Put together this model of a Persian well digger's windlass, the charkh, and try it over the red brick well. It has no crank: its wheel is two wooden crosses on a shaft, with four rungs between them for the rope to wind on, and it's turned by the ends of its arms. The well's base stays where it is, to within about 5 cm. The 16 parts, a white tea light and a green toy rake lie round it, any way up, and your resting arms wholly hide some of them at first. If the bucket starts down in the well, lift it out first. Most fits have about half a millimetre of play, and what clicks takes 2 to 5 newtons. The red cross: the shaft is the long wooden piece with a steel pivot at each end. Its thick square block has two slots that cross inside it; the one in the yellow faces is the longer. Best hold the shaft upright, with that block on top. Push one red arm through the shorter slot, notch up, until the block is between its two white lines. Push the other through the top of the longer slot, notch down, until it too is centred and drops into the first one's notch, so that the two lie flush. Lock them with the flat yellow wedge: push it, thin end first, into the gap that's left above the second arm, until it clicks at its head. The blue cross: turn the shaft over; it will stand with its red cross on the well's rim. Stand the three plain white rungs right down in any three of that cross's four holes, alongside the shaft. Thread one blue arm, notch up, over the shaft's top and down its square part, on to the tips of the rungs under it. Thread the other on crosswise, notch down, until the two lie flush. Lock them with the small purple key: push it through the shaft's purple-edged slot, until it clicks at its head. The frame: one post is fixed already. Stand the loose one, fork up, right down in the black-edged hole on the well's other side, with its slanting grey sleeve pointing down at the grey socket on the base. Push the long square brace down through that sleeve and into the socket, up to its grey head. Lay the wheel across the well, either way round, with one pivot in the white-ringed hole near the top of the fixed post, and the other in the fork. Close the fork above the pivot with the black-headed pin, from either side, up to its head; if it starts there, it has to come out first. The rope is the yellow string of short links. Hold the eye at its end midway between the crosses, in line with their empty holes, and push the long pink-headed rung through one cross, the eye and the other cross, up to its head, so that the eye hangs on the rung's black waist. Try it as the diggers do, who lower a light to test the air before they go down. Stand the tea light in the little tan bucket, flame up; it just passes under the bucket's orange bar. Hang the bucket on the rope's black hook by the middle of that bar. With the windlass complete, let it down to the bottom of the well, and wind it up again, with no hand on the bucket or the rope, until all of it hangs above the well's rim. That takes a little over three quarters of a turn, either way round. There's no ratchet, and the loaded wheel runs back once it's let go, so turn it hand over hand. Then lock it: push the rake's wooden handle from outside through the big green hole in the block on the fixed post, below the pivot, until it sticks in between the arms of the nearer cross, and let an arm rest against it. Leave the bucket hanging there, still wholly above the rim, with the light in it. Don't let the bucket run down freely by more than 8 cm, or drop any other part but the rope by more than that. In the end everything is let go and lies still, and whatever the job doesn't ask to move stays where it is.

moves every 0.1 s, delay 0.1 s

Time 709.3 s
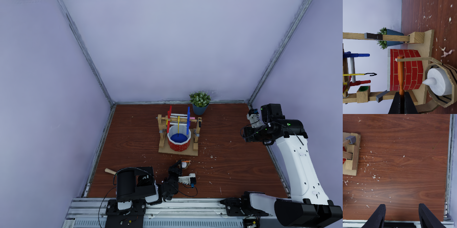C551 R593661342500591540600500501049 L509702329538514591504598483008

L500476500499500504494
L501488500498500505494
L501495500499500504494
L502498500
L503496500
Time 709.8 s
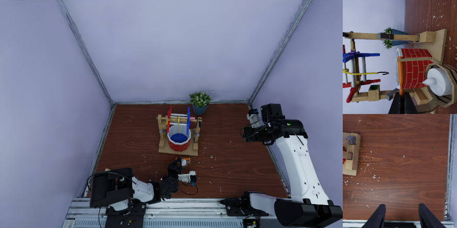C551 R593661342500591540600500501049 L509695328538516591501598482008

L503494501
L504493501
L504492501
L503492500500500497494
L501494500
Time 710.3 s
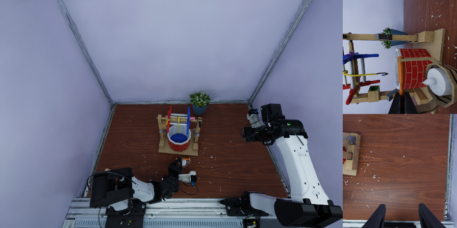C551 R593661342500591540600500501049 L509695329538517591500598482008

L500497500
hold
hold
hold
R496492502501497501488 L498490505499501500494
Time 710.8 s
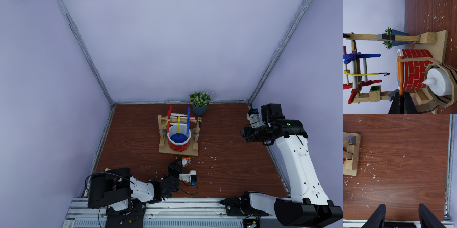C551 R593661342500591540600500501049 L509694329538516591501598482008

R493483504502494501488 L495480510499502501494
R485480508505489502494 L489472519499505501494
R478483511506484503500 L487473525499508503494
R480492507504485503500 L491489518499508506494
R475493511506482505500 L495493513498511508494
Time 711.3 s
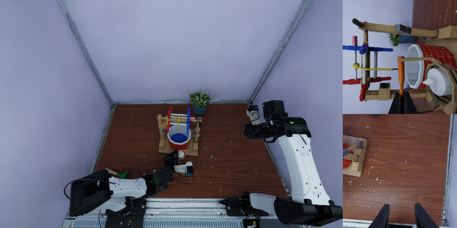C551 R590656344496589545600500508038 L503683337538514591507598482008

R471492516509479506500 L497492510498513509494
R465491521512476507500 L496487516499511506494
R462491522513474508500 L499486519500509504494
R460493522513474508500 L506497510499509505494
R459494521513473508500 L508503502499508505494
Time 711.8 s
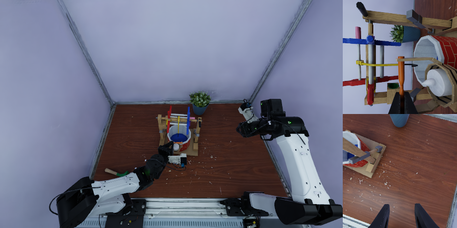C551 R581653349479584551595505531038 L499677345543517589502598481008

R459494520514473509500 L509505497499506504494
R459493519514473509500 L506503498500504503494
R459491518514473509500 L504501499500502502494
R458489517514473510500 L504500500
R458489515514473510500 L503499500
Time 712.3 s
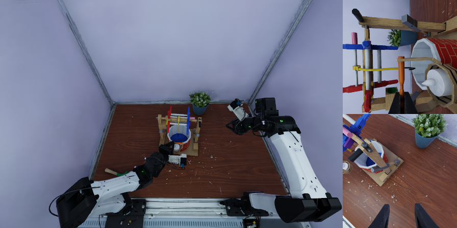C551 R568651355457573552581506558038 L500678345547520586498598479008

R458489513514473510500 L502500500
R458488511514473510500
R459487510515473510500
R460487508515473510500
R461485507515473511500
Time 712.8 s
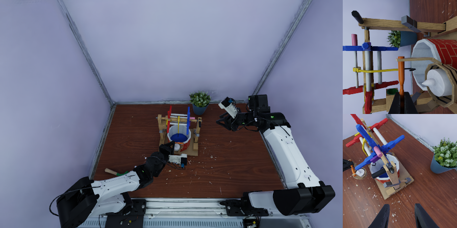C551 R555648361436561547561503579038 L501678345547520586497598479008

R461485506515473511500
R461483505516473511500
R460481504517473511500
R460478503518473511500
R470481501515480509500
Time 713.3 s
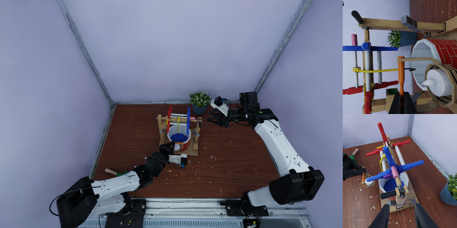C551 R542646364419548533536496593038 L501678345547520586497598479008

R473484500513483508500
R476487499512485507500
R475489500510485506500
R479492501509488505500
R482493500507490505500
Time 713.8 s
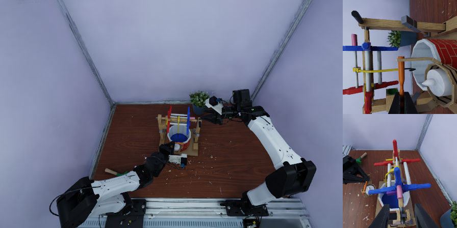C551 R534643365411539524519486597038 L501678345547520586497598479008

R484494499505492504500
R484496499504493504500
R485498499503494503500
R486498499503495503500
R487499499502495503500
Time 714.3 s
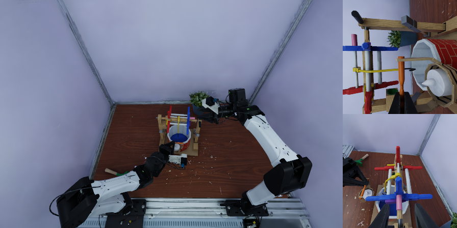C551 R529642365409536521514481597038 L501678345547520586497598479008

R489501500501496502500
R492502500499496502500
R494502499499497502500
R495501499499497502500
R495499498499497502500
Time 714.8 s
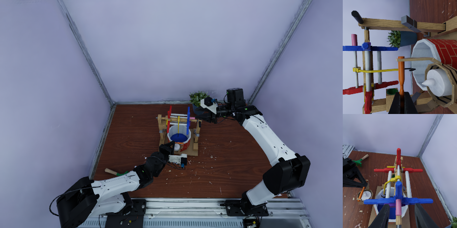C551 R527643366408535520513479597038 L501678345547520586497598479008

R495500497499497502500
R495500498499497502500
R496500498
R498500499
hold
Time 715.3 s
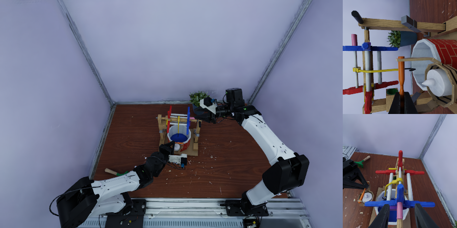C551 R526642365407534517511479597038 L501678345547520586497598479008

hold
hold
R493501502500501500500
R487501503501502499500
R486502503
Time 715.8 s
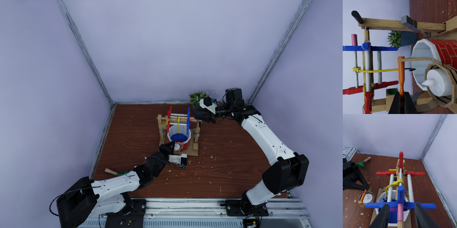C551 R525642365407533516510480597038 L501678345547520586497598479008

R488504506501503499500
R492506508500504499500
R493508508500504498500
R495508507500504498500
R496508506500503498500
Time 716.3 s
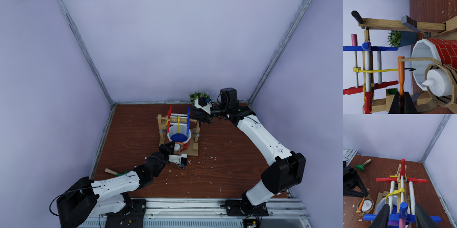C551 R519642365406532515509479597038 L501678345547520586497598479008

R496509506500503498500
R495510505499503498500
R495511505499503498500
R497509505499503498462
R500507505500503498462
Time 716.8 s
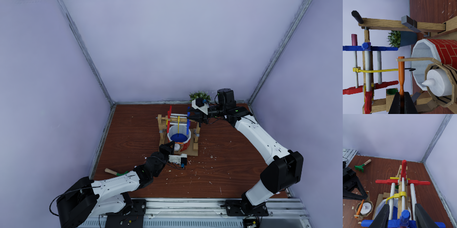C551 R517643365406532515509479597027 L501678345547520586497598479008

R501506505500503498485
R502506505500503498490
R502506505500503498490
R501506505500503498490
R501506504500503498490
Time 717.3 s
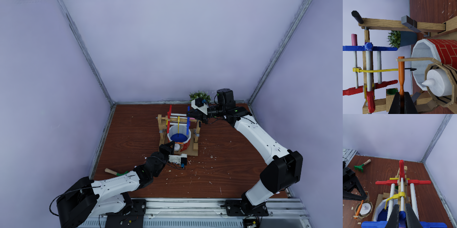C551 R516643365407532515509479597011 L501678345547520586497598479008

R502506504499502498490
R501506503
R501506502
R501506502
R501506502
R501506502
R501505502
R501505501
R501505501
R501505501
R501505501
R501505501
R501505501
R501505501
R501505501
R501504501
R501504501
R501504501
R500504501
R500504501
R500503501
R501504501
R501504501
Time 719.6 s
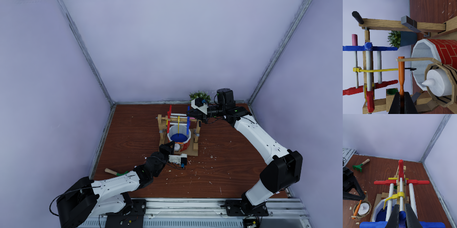C551 R516643366407532516509478597011 L501678345547520586497598479008

R500504500
R500504500
R500503499494500500490
R501502499488499501490
R501500505485499501490
R501499509483499502490
R502500510480499503490
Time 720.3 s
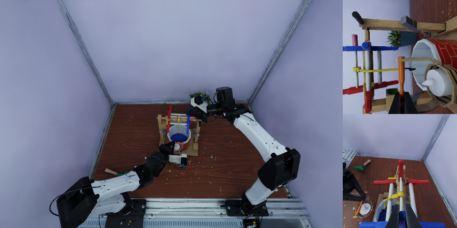C551 R516643367407534514510485598011 L501678345547520586497598479007

R502501509477499504490
R503503507474499504490
R503504504472499504490
R503504503476499503490
R502504502480499503490
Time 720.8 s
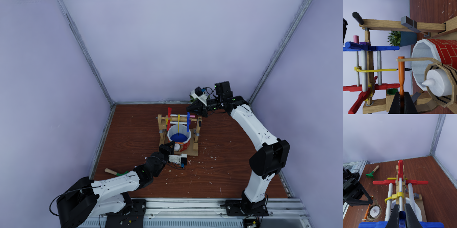C551 R517642373406533505510512599011 L501678345547520586497598479007

R502503502482499502490
R502503500487499502490
R502502501489499502490
R502502502491499502490
R502502502493499501490
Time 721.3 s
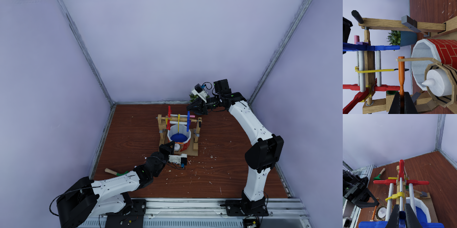C551 R517643375405532500510528596011 L501678345547520586497598479007

R501501500495499501490
R501501499
R501501499
R501501499
R501501499
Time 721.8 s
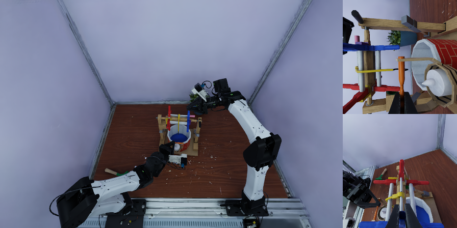C551 R517643375405531499509531594011 L501678345547520586497598479007

R501501499
R501501499
R501501499
R501501499
R501501499
R501501499
R501501499
R501501499 L502500507
R501501499 L502500514
R501501498 L504499519501501500494
R501501499 L505493520
R501501499 L509485518504502498494
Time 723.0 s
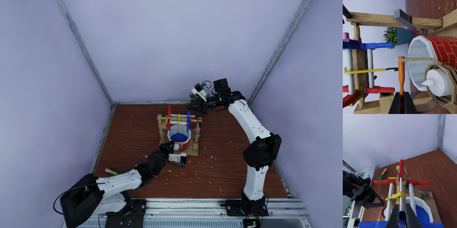C551 R517643375405531499509531594011 L500682348546523586495597476008

R501501498 L510481516505503498494
R501501499 L507481515505501498494
L504482515505500498494
L502483516504499498494
L502484518504498498494
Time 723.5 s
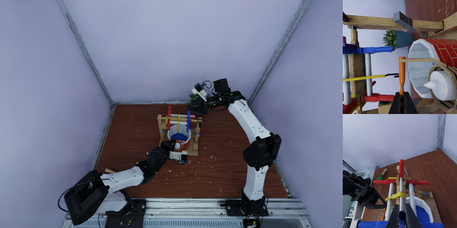C551 R517643375405531499509532594011 L502682351550523584494597476007

L502485519504498499494
L501485516504497499494
L501485513504497499494
L500485512504497499494
L500485512504497499494
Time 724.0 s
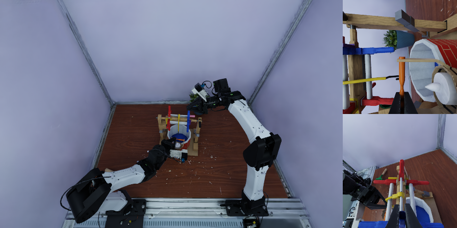C551 R517643375405531499509532594011 L503682353550523583494597476007

L500486512504497499494
L500486512504497499494
L499486512504497499494
L499486512504497499494
L499486512504497499494
L499486512504497499494
L499486511504497499494
L498487511504497499494
L498487511504497499494
L498487511504497499494
L497487511504496499494
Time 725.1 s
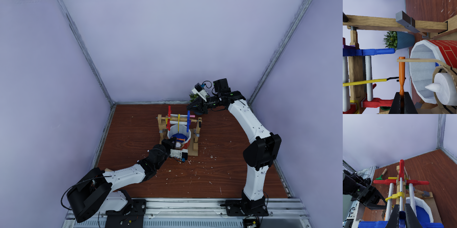C551 R517643375405531499509532594011 L503682353550523583494597477007

L497487511504496499494
L497487511504496498494
L497487511504496498494
L497487511504496498494
L497487511504496498494
L498493503501499500494
L500499496497501502494
L500489497500501500494
L500479498502500498494
L500478499505500497494
L500482500507499497494
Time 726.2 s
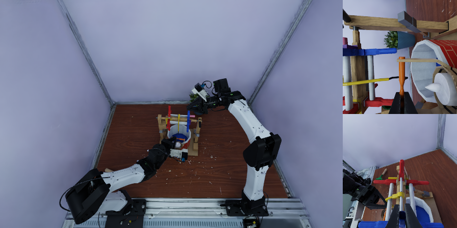C551 R517643375405531499509532594011 L503680353551522583495597477007

L500489500508499498494
L499492500509499498494
L498498500508498499494
L498501499508498499494
L499503499506499500494
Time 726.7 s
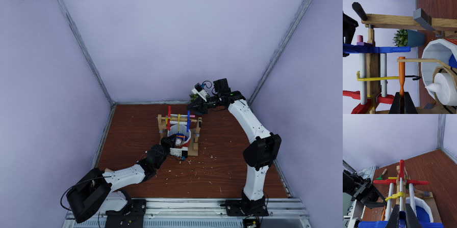C551 R517643375405531499509532594011 L503676354549513586499599486007

L499504498505499500494
L500506497504500501494
L500505496
L500505497504500501494
L500502497506499500494
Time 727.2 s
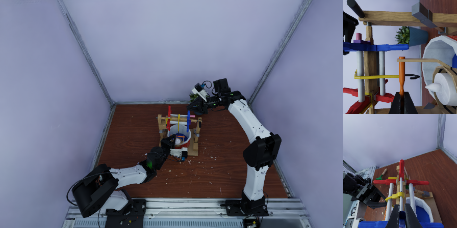C551 R517643375405531499509532594011 L502677355548508587499600491007

L500503498507499500494
L500502497507499499494
L500499497509499498494
L500497497509499498494
L500496497507500499494
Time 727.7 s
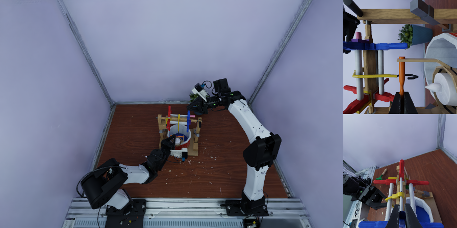C551 R517643375405531499509532594011 L502679356546501589500600499007

L500495496505500499494
L500495495503501499494
L500500496
L501504496
L501505496
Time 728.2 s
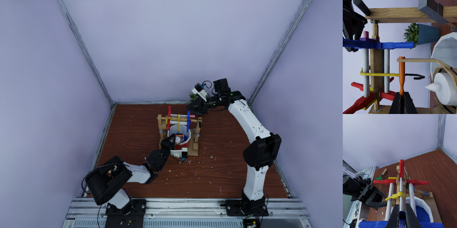C551 R517643375405531499509532594011 L502677356546495589503600504007

L502503497
L501502498
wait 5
L501500503501500500494
L502499506
L503501510
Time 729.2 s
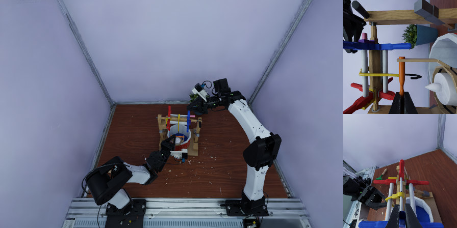C551 R517643375405531499509532594011 L502678355546496589501600504007

L504500512
L505496515502500498494
L503491517503500497494
L502491518503500498494
L502491516503500498494
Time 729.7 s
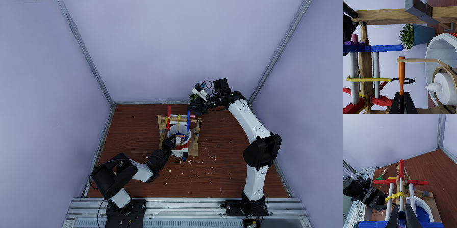C551 R517643375405531499509532594011 L503681358546498589500600503007

L503491514503500498494
L503490513502500498494
L502490513502500498494
L501491515502499498494
L501495512
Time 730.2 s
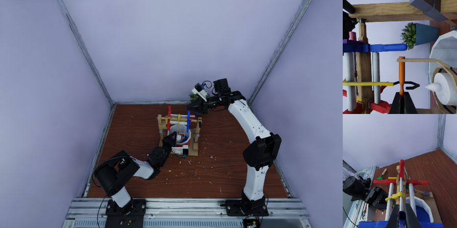C551 R517643375405531499509532594011 L504679362546496589501600504007

L501497509
L501496506
L501494506
L501494506
L501495506
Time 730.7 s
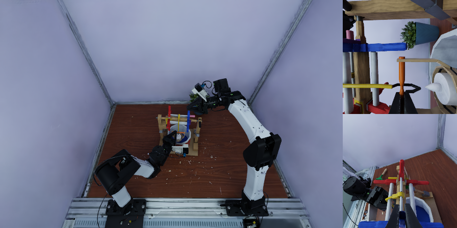C551 R517643375405531499509532594011 L504680363546496589501600504007

L500496505
L500499503
hold
hold
hold
